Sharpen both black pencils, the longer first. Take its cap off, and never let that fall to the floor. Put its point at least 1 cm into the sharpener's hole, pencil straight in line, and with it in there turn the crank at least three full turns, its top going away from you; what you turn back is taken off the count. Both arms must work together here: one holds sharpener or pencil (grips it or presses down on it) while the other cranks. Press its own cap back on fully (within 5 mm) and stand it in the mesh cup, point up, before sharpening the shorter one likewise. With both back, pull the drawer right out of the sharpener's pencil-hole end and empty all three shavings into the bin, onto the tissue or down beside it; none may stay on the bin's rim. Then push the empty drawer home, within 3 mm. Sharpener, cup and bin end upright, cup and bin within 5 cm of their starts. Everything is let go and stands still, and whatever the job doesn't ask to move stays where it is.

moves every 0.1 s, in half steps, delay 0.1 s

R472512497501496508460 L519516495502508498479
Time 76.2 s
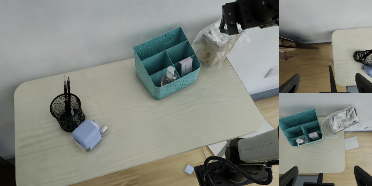C558 R565609364488588545597500525094 L393608327488587547598502521094

R444524494501490514460 L539532489506516499479
R428526491505488519460 L551536487511522498489
R414516490509488526479 L561526489518528499500
R410508492515490531489 L564520497525530498500
R403508494514488533500 L569530499523532498500
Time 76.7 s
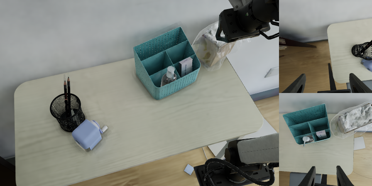C558 R555616362480589541595506532035 L400617323494588547599500512074

R425502498513492529500 L554518506521526498500
R424500502513492529500 L552516505521526498500
R418502501513492531500 L556520504523526498500
R403510494512488533500 L567532498523532496500
R423500496511490528500 L555518500521526496500
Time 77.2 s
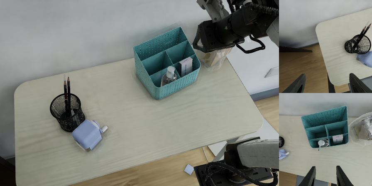C558 R541623360466584541591517539035 L411626320503586552600498496074

R425496500513492531500 L552514504523526496500
R418496501512490533500 L558518505523528496500
R405504495512486535500 L569532499521532496500
R423496496511490530500 L555518502519524495500
R423492500512490533500 L552516504521524494500
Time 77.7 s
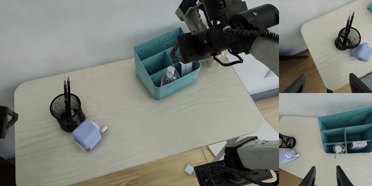C558 R527629359453579539585528546035 L422635317514582555598497479074

R417490499514490535500 L557520502521524494500
R403498494514486537500 L570530497522528492500
R421490496510488532500 L555516500520522491500
R420484502512490533500 L552514504520518491500
R412488502512488535500 L556518504522520490500
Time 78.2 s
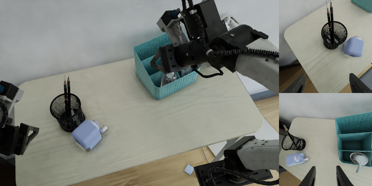C558 R514635357441571538577537552035 L432643314524579557593498463074

R399504496510484536500 L570530497520524489500
R419504497507488530500 L551518501518516491500
R418498501506488532500 L548512507520514491500
R413494500510488534500 L551514509522514492500
R399502496510484536500 L561528501522520492500
